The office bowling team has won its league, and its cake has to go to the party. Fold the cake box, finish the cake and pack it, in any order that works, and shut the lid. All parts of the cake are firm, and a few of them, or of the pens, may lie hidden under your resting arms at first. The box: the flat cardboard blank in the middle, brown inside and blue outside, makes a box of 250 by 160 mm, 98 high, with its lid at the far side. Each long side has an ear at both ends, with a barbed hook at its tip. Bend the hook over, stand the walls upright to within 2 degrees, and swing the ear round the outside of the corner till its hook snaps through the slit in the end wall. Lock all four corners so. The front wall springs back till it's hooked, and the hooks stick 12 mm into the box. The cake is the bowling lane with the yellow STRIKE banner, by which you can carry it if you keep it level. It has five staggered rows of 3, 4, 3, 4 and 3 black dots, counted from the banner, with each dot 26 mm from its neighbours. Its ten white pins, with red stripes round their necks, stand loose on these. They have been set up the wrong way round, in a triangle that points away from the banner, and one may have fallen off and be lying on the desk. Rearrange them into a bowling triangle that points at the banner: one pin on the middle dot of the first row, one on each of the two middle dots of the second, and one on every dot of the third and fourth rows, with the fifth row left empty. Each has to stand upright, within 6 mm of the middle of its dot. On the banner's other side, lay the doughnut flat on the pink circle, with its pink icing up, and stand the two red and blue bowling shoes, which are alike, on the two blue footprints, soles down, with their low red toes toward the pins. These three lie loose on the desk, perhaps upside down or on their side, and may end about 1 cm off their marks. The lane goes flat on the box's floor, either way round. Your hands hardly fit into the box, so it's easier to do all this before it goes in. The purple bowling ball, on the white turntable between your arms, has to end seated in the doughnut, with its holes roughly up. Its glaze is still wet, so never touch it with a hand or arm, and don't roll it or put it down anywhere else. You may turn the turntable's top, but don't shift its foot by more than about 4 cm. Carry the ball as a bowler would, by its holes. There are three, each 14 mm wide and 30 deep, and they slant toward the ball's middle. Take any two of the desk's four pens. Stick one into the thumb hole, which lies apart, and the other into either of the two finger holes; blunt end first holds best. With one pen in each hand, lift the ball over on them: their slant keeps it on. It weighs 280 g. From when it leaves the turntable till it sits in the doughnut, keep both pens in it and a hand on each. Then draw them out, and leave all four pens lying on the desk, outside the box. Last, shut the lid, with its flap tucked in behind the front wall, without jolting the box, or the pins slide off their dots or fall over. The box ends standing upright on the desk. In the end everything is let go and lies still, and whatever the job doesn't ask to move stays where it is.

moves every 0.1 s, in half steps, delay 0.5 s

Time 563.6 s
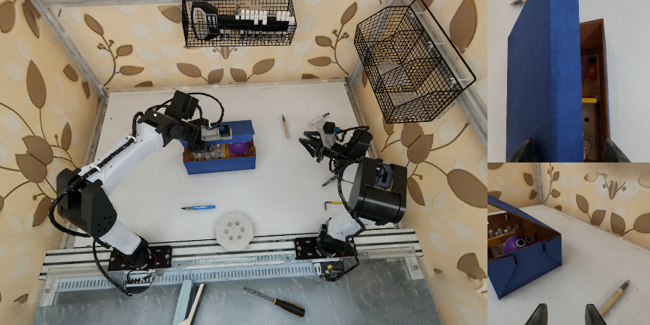C561 R548686382419512558558502581030 L472679370549582530505531405057

L479516483489496509500
L479516483489496509500
L479516483489496509500
L479516483489496509500
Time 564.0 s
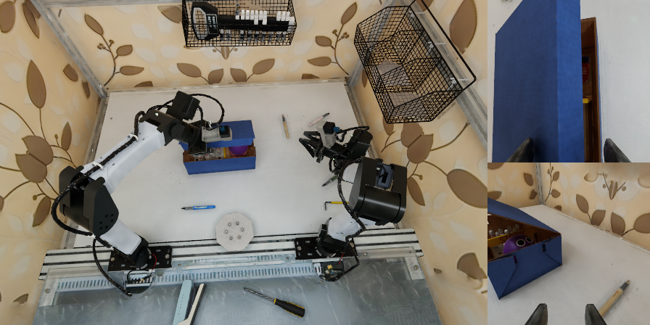C561 R548686382419512558558502581030 L472681369549583526506526404057

L479516483489496509500
L479516483489496509500
L479516483489496509500
L479516483489496509500
L481514485491496509500
L481514485491496509500
L485512491493496508500
L488508495498498506500
L488506497498498506500
L488506497498498506500
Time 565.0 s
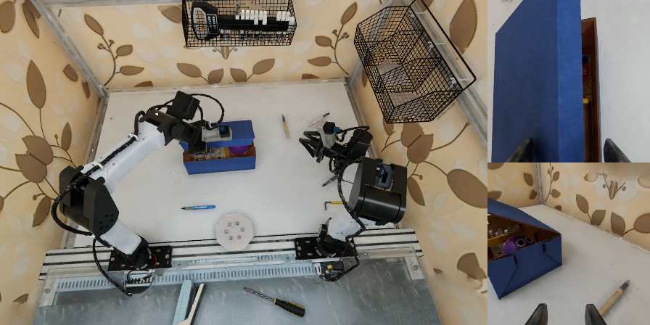C561 R548686382419512558558502581030 L472681369549584525506525403057

L488506497498498506500
L488506497498498506500
L488506497498498506500
L488506497498498506500
